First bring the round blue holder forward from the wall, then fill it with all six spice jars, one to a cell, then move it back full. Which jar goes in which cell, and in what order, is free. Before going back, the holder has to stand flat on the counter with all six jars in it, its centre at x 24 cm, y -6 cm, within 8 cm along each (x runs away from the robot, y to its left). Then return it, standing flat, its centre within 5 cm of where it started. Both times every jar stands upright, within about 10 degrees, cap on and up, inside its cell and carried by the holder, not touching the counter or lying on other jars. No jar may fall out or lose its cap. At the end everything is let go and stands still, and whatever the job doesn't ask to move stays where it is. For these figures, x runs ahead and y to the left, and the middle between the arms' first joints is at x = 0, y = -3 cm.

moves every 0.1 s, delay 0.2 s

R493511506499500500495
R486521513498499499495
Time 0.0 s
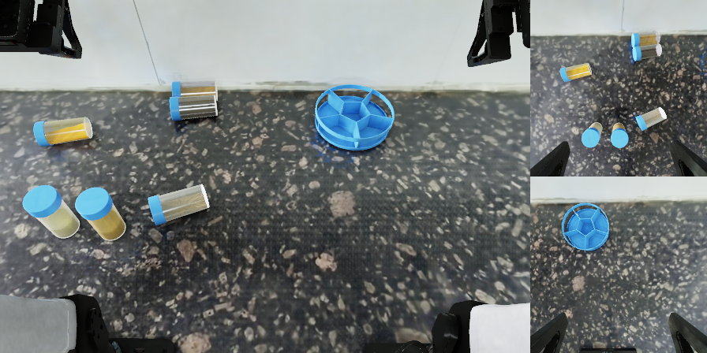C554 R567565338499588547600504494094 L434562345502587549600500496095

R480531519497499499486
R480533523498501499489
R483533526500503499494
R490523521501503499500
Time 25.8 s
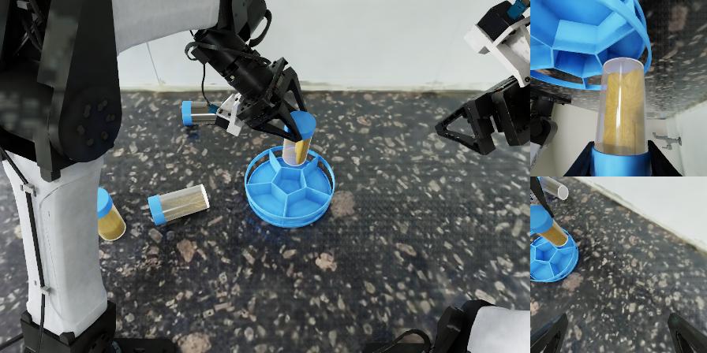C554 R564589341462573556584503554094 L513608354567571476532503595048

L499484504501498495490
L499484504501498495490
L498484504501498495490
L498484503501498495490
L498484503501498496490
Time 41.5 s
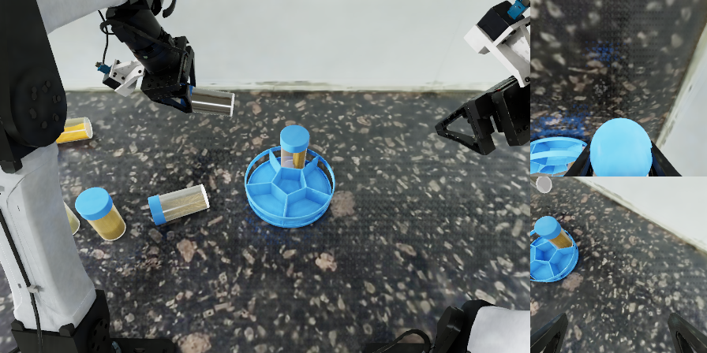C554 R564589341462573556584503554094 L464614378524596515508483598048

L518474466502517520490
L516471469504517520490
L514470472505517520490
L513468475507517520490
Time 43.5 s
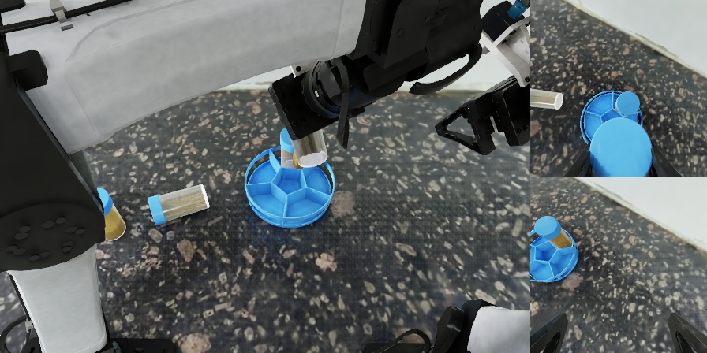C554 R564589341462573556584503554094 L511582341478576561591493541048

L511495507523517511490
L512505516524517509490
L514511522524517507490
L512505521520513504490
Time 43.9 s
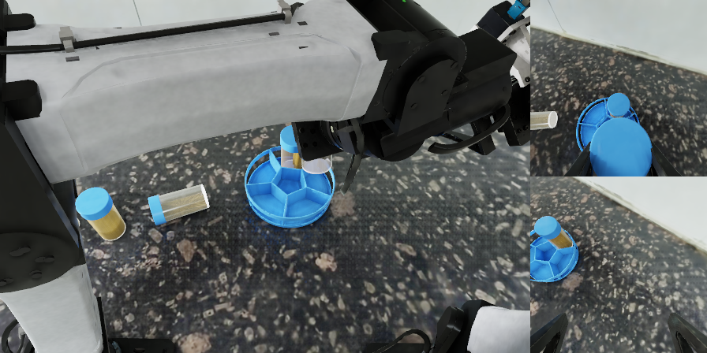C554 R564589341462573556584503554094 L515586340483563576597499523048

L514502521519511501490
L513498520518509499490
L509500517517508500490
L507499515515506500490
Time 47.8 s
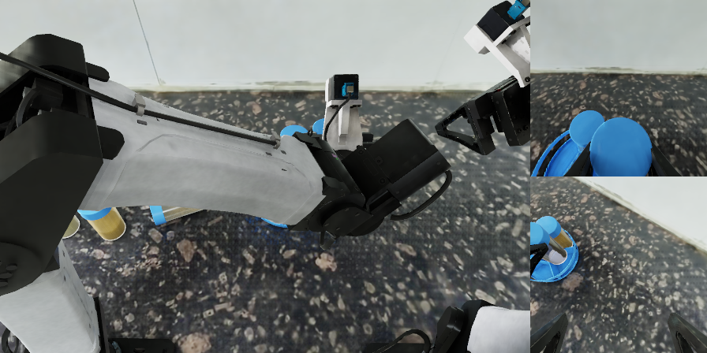C554 R564589341462573556584503554094 L522601347498539592600502501047

L500503495
L501503495
L500505496
L501507496
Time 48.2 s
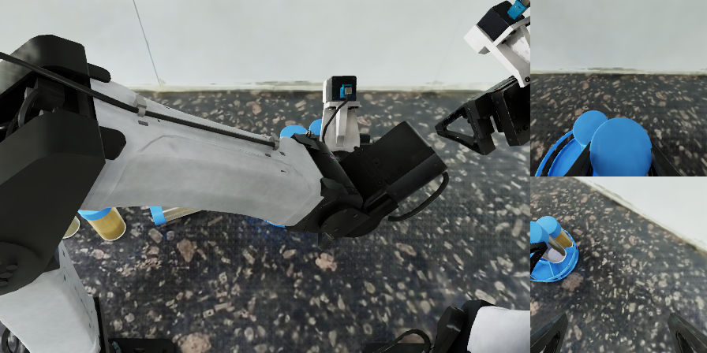C554 R564589341462573556584503554094 L521601347497539592600504502047

L502508496
L503509496
L503508496
L503505496
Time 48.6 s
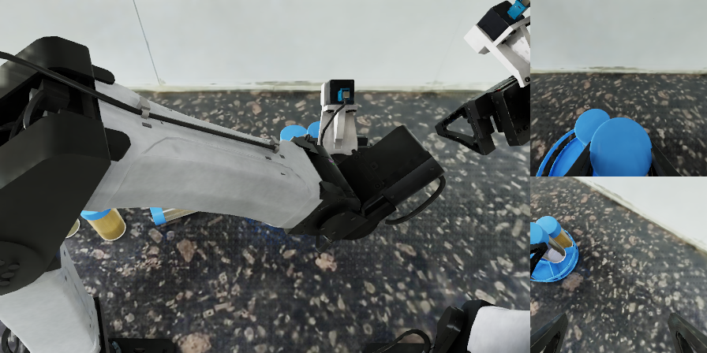C554 R564589341462573556584503554094 L520603347496539592600504502047

L503503497
L503502497
L503502497
L503502496
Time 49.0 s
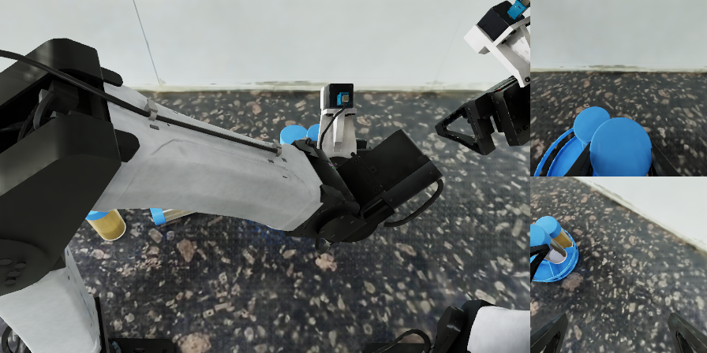C554 R564589341462573556584503554094 L520604347496538592600504502047

L503502496
L503502496
L503502496
L503502496
L502502497
L501502499
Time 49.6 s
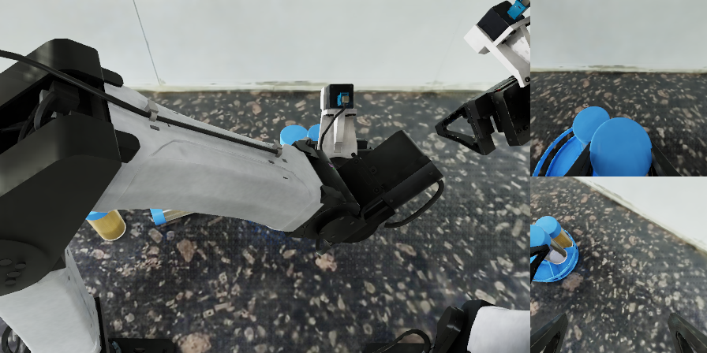C554 R564589341462573556584503554094 L521604347497538592600503502047

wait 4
L500500499
L501500498
L501502498
L501505499
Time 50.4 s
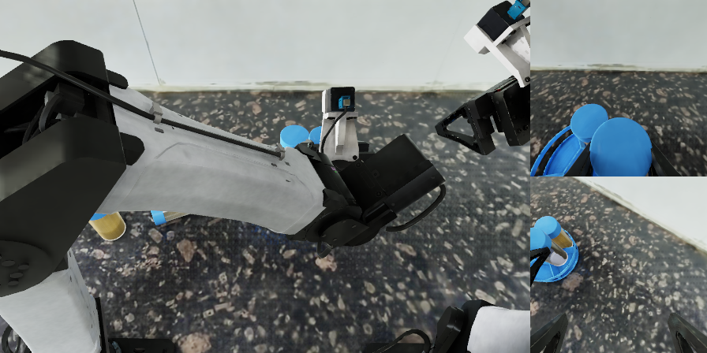C554 R564589341462573556584503554094 L521604346497538592600503502047

L500506500
L500507500
L500508500
L500508500
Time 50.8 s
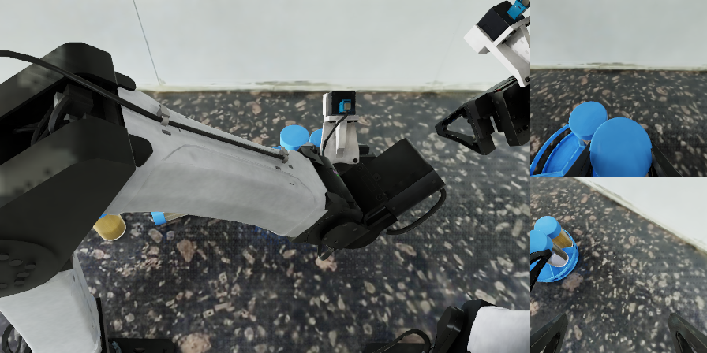C554 R564589341462573556584503554094 L521606346497539592600503502047

L500507500
L500506500
L500507500
L500507500
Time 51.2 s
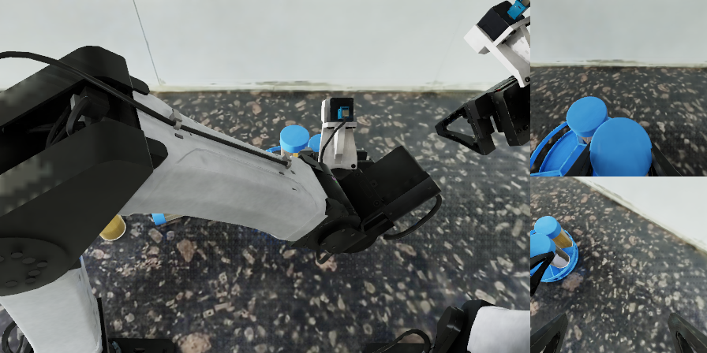C554 R564589341462573556584503554094 L521608346497539592600503502047

L500508500
L501508500
L501507500
L501507500
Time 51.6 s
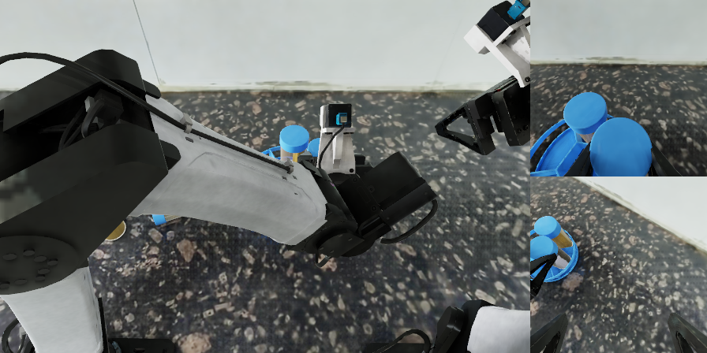C554 R564589341462573556584503554094 L521611346497539592600503502047

L500507500
L500504500
L500502500
hold
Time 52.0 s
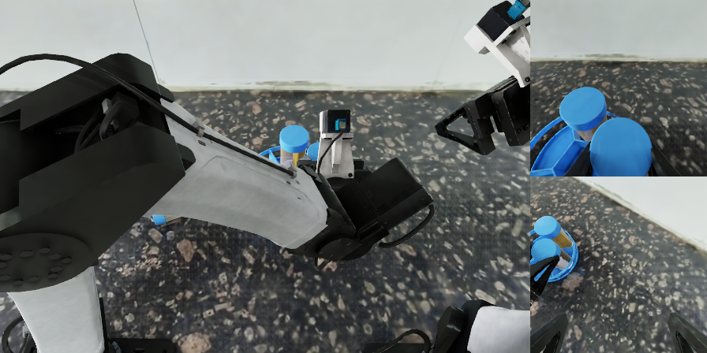C554 R564589341462573556584503554094 L521613346497539592600503502047

hold
hold
hold
L500502500
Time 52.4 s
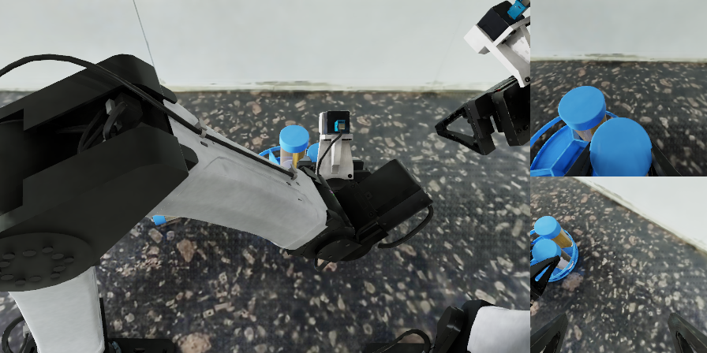C554 R564589341462573556584503554094 L521613346497538592600503502047

L500503500
L500503500500500499514
L500502500500500499511
L500501500500500499510
hold
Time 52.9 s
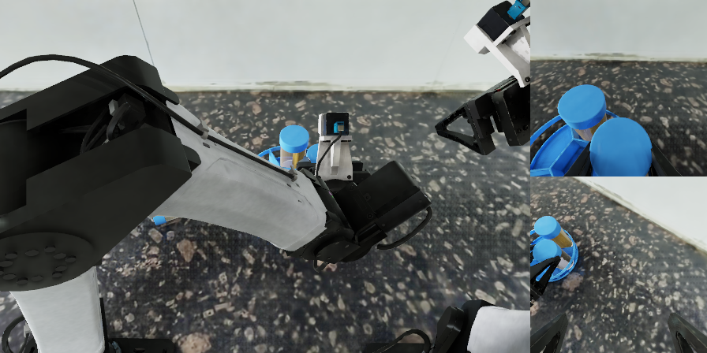C554 R564589341462573556584503554094 L521614346497538592600502502058

hold
hold
L500488494
L501475489
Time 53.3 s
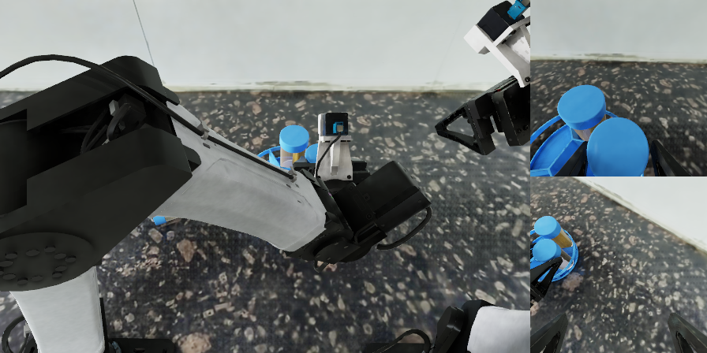C554 R564589341462573556584503554094 L521614346497538593600502502058

L498462483
L496448481499500498500
L488453484498499498500
L481466487496499499500
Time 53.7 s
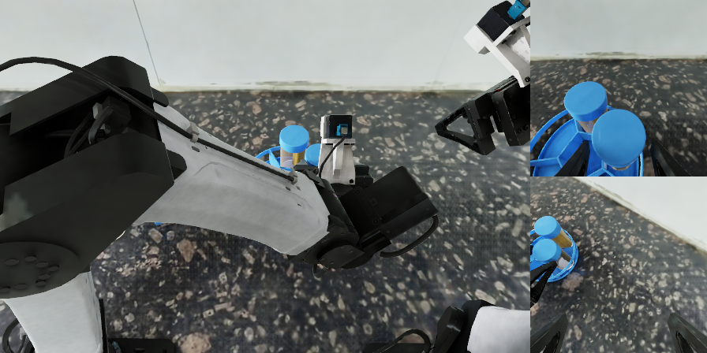C554 R564589341462573556584503554094 L521610342497539592600504501058

L468482487492499501500
L460489485489500502500
L459494485487501501500
L457497484485502501500
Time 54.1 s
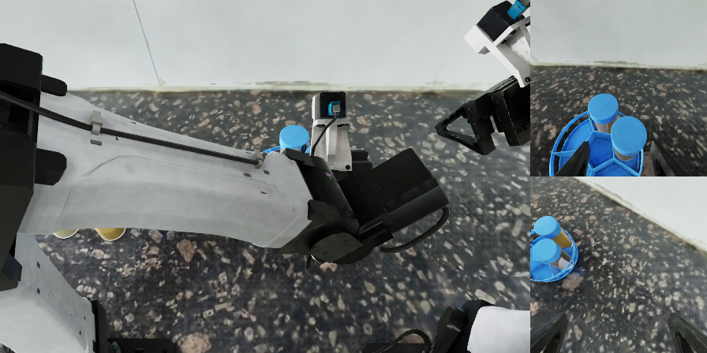C554 R564589341462573556584503554094 L515599338497542591600501502058

L456501485484501501500
L452503484483502501500
L464503486486502501500
L464504485485502501500
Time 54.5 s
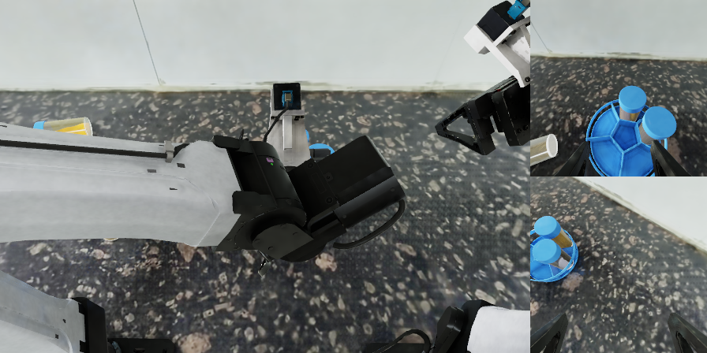C554 R564589341462573556584503554094 L502597334498551586600501502058

L463505484484503501500
L455506483482503502500
L464503485485503502500
L465504483485504502509
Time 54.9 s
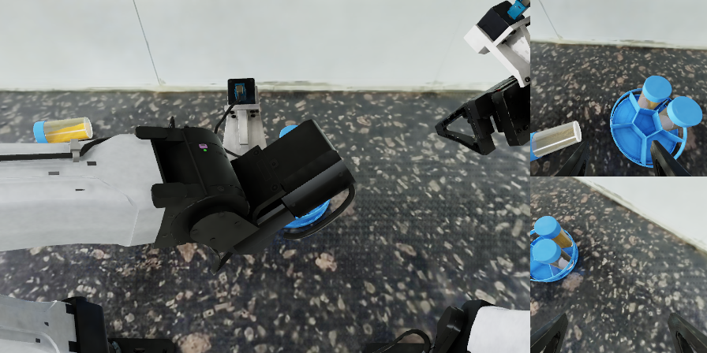C554 R564589341462573556584503554094 L492597332498559580600499503058

L463507481484505503509
L455507480482505503506
L466504482485506502500
L467505481484507503506
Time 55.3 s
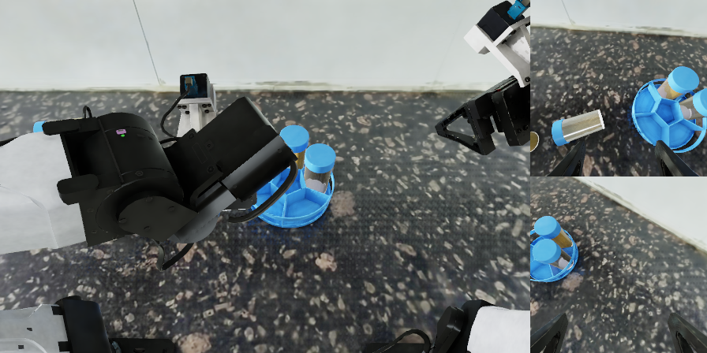C554 R564589341462573556584503554094 L478596329498569573600498504066

L466508479483508503505
L458507478482507503500
L470505479485508501500
L472506478484509501500
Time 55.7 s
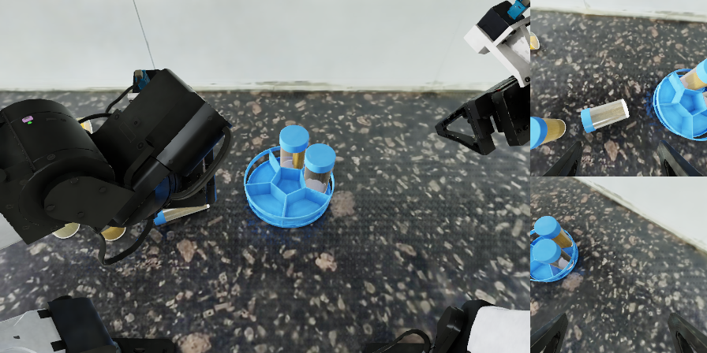C554 R564589341462573556584503554094 L467596327497576565600500505072

L471505478483510501500
L465503477483509500500
L478498480487511498500
L482495481489513496500
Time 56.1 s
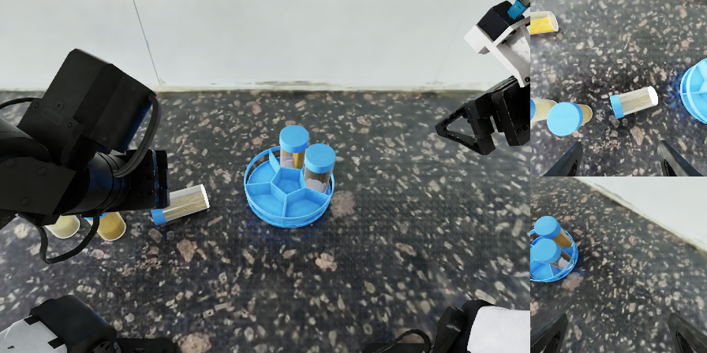C554 R564589341462573556584503554094 L451599323493585553600503509072

L481494483488514496500
L476494484489512496500
L484494488491514496500
L492497492492516495500
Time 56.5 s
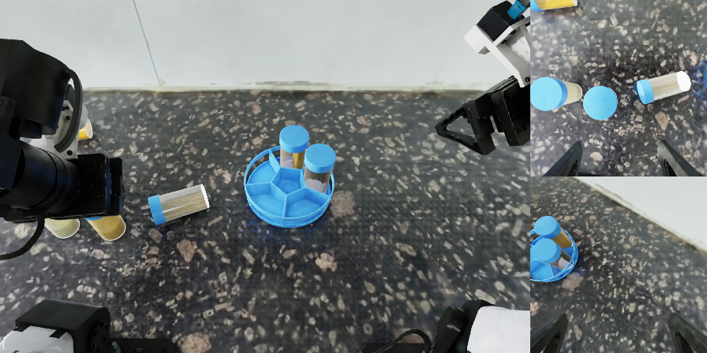C554 R564589341462573556584503554094 L440599319492590543599504510072

L499502501496515496500
L503504509499512496500
L505505513502510496500
L506504512503507496500
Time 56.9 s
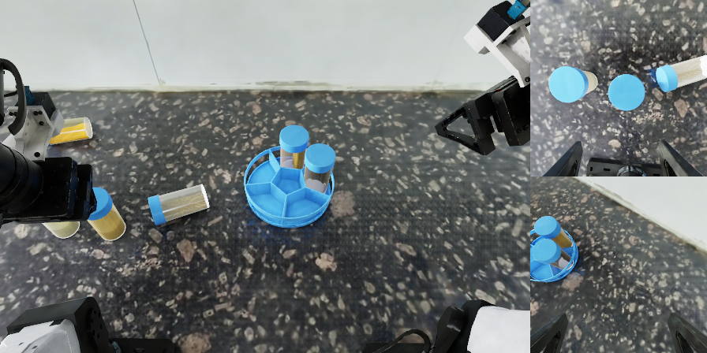C554 R564589341462573556584503554094 L433601317494595532600505503072

L506504511503506496500
L506502511504505496500
L506502511504504496500
L506503511503503496500
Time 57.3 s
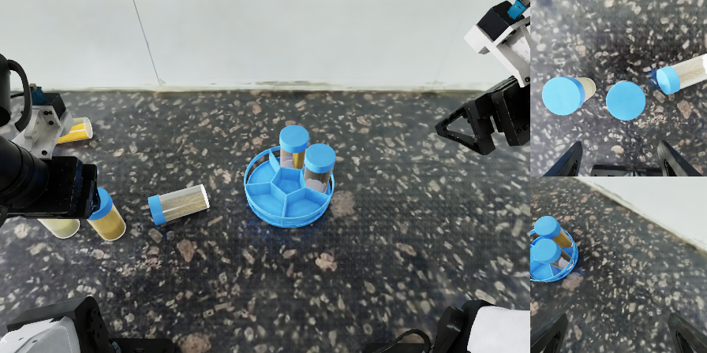C554 R564589341462573556584503554094 L433604319495595531600505499072

L507503511503503496500
L507503511503503496500
L506502509504502496500
L507499507504503496500
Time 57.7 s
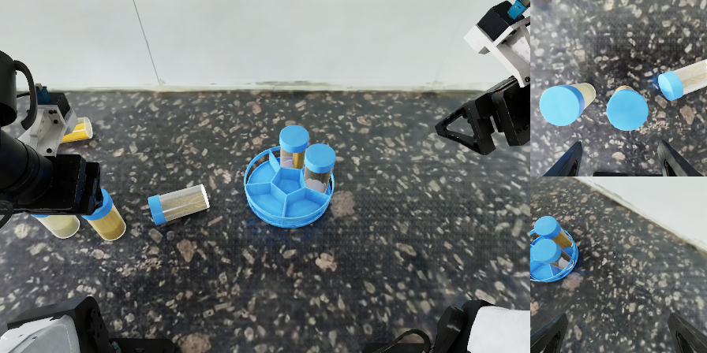C554 R564589341462573556584503554094 L433606322496595531600505499072

L507497505504503496500
L508497503503503496500
L508497503503502496500
L508497502502502496500
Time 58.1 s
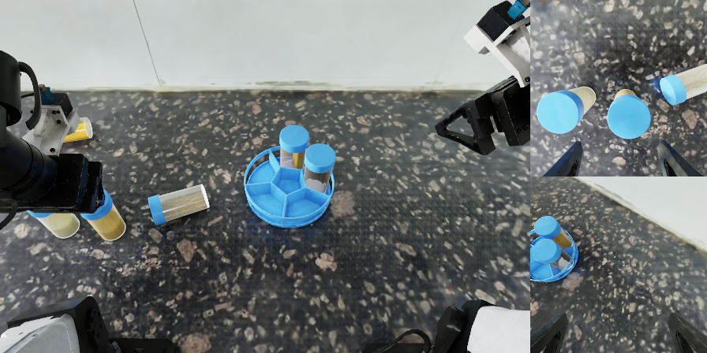C554 R564589341462573556584503554094 L432607323496595531600505499072

L508497502502502496500
L508497502502502496500
L508497502502502496500
L507496502503502496500
L507496502503502496500
L507496501503502496500
L507497502502502496500
L507497502502502496500
L507497502502502496500
L507496501503502496500
L507496501503502496500
L507497501502502496500
L506497501502502496500
L506497501502502496500
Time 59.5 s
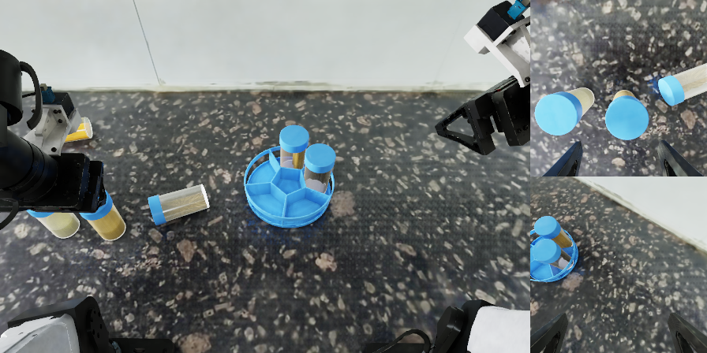C554 R564589341462573556584503554094 L433607323496595532600504498072

L506497501502502497500
L506497501502502497500
L506497501502502497500
L505497501502502497500
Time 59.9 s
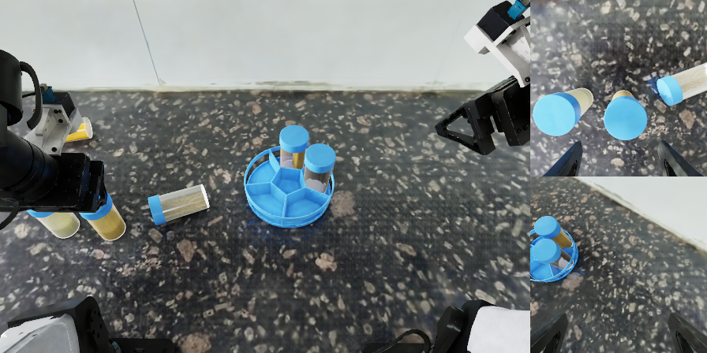C554 R564589341462573556584503554094 L433607323497595532600504498072

L505497501502501497500
L505497501502502497500
L506505504502502497500
L506512506502502497500
L507520509502502497500
L507521511502501497500
L506520514503501497500
L505519515504501498500
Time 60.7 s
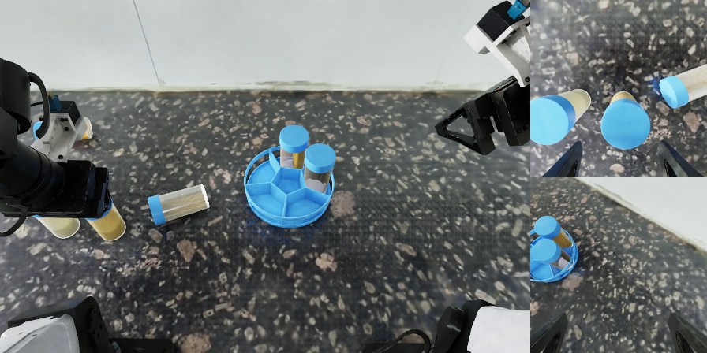C554 R564589341462573556584503554094 L434613324498595531600503497072

L504511513505500498500
L504503510505500498500
L503496509505500498500
L503496506504500498500
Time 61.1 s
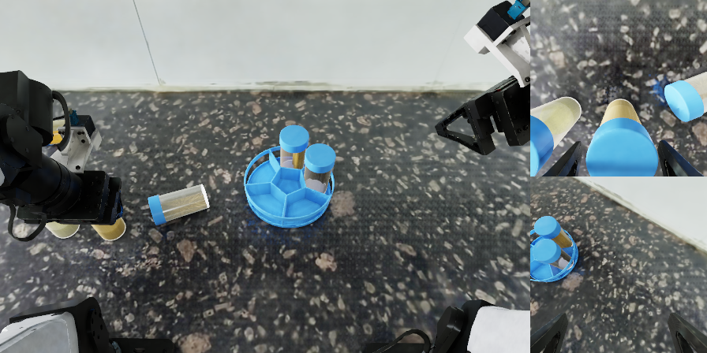C554 R564589341462573556584503554094 L434619325498595530600503497072

L504497503502501498500
L504497502
L504497502502501498460
L504497502502501498460
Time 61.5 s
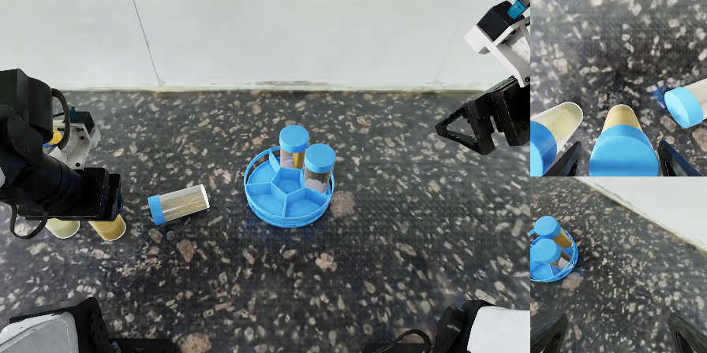C554 R564589341462573556584503554094 L434619327498595532600503497072

L504497502502501498460
L504497502502501498460
L504497502502501498460
L504497502502501498460
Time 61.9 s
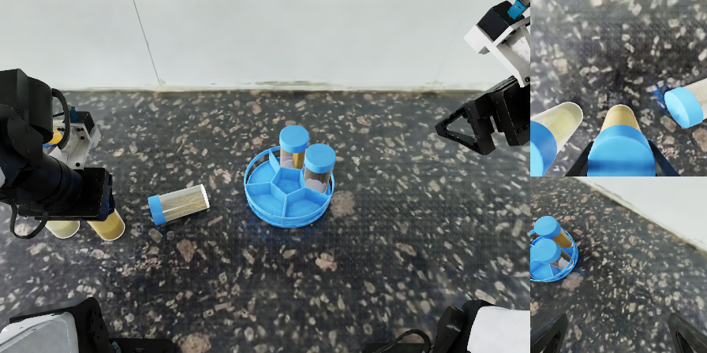C554 R564589341462573556584503554094 L434619327498595532600503497047

L503483501
L501469501
L512454504501504499490
L524445506501508499490
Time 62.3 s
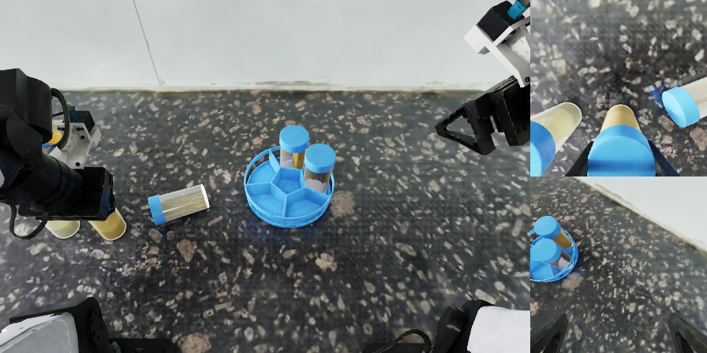C554 R564589341462573556584503554094 L435616327499594533600502497047

L537458504498512499490
L540475501496511500490
L538488500494510501490
L524493499495505501490
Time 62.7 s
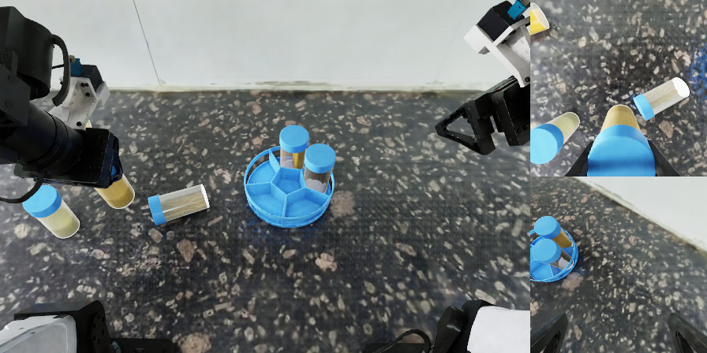C554 R564589341462573556584503554094 L447601331507593537598500482047

L523490504498504502490
L526489507500506502490
L536489510500509502490
L525491509500506502490
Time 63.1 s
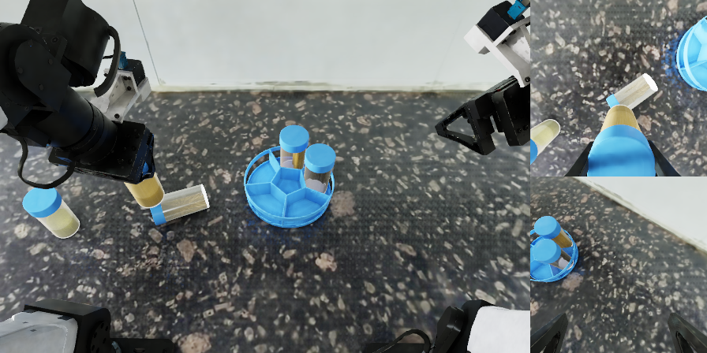C554 R564589341462573556584503554094 L456600331510594532596500473047

L526491511501506502490
L528491512502507502490
L531491513502508501490
L529491514502507501490
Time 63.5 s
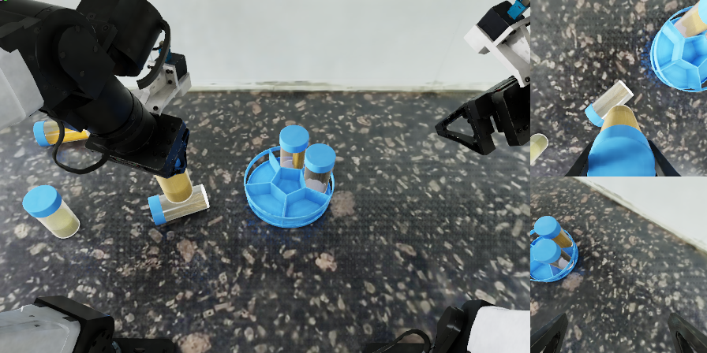C554 R564589341462573556584503554094 L469598332513595529592500460047

L526492514503506501490
L532491515503508501490
L537491516503511500490
L534491516503509500490
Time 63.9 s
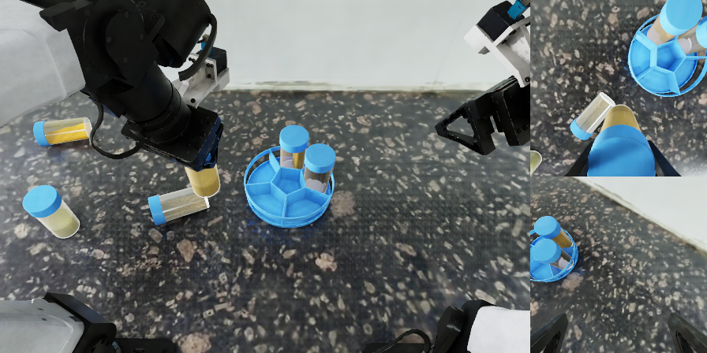C554 R564589341462573556584503554094 L478598334516595527587499451047

L536492516503510500490
L538492515503512500490
L543492516503514500490
L532494514503511500490
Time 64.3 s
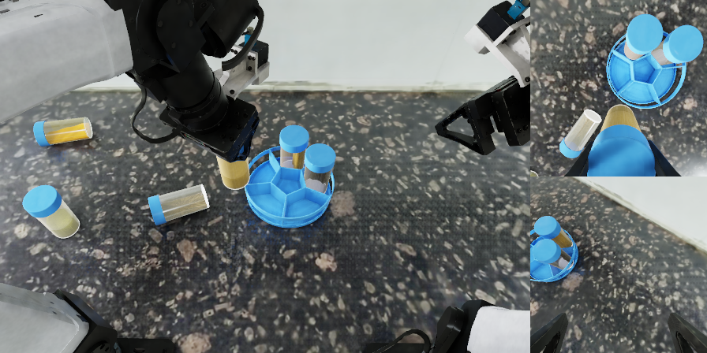C554 R564589341462573556584503554094 L491596337519595525581499441047

L531495513502511500490
L529496512502510500490
L529496511502510500490
L523503509501509501490
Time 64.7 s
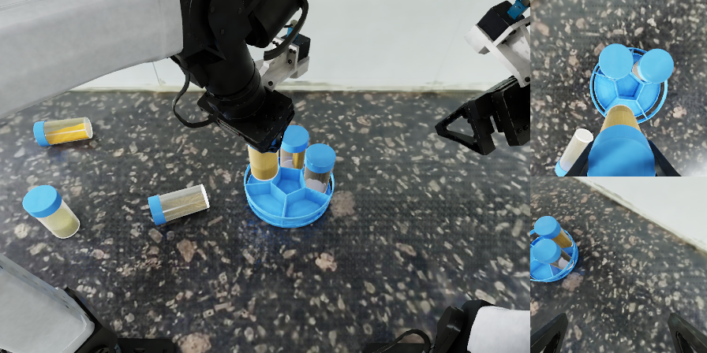C554 R564589341462573556584503554094 L502596341522594525574500433047

L517507508501507500490
L512505508501505500490
L509506507502504499490
L507507505502503500490
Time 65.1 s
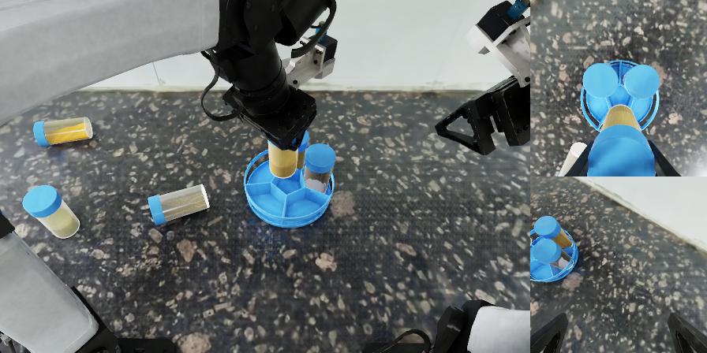C554 R564589341462573556584503554094 L507598342523595523569501428047

L506509504501503500490
L503512503
L502514502
L502515502
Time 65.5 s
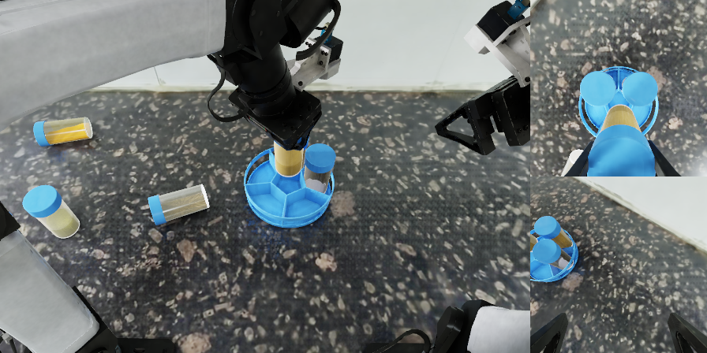C554 R564589341462573556584503554094 L509599343524594524568501427047

L502515502
L502511503
L502508503
L502506502
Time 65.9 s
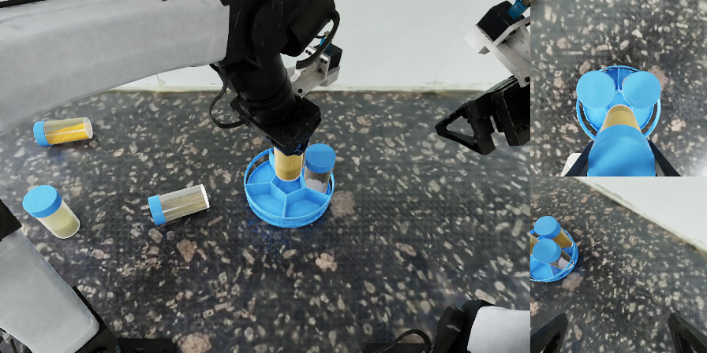C554 R564589341462573556584503554094 L509601343524594523568501427047

L501506502
L500506501
L500506501
L500506501
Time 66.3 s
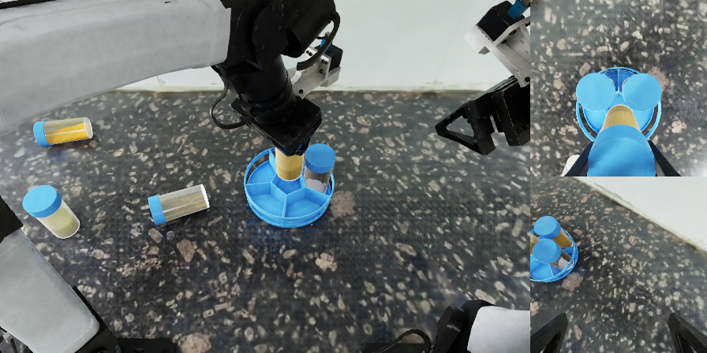C554 R564589341462573556584503554094 L509602343524594524568501427047

L500506501
L500506501
L500506501
L500506501
L500506501
L500505501
L500504500
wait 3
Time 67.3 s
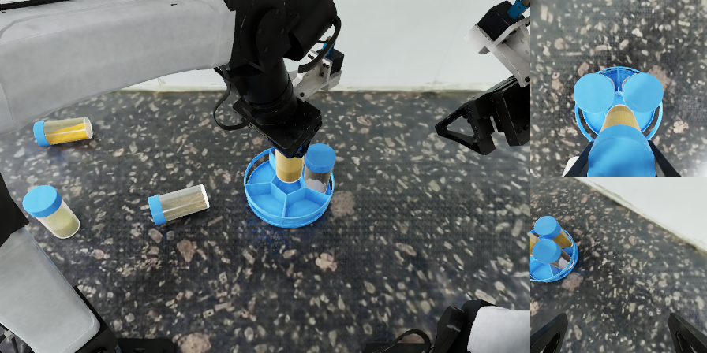C554 R564589341462573556584503554094 L509603343524594523567501426047

hold
L500502501501500499490
L500504502502500498490
L499506501503500498490
L500503501504500497490
L501499502504500496490
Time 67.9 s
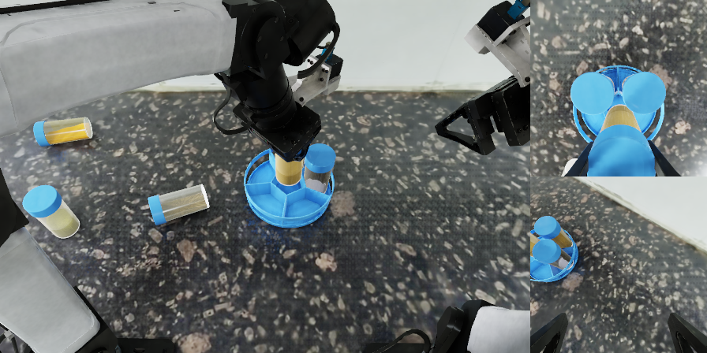C554 R564589341462573556584503554094 L509606343523595522567501426047

L502495504505500496490
L502493504504499496490
L501496503503499497490
L500496502503499498490
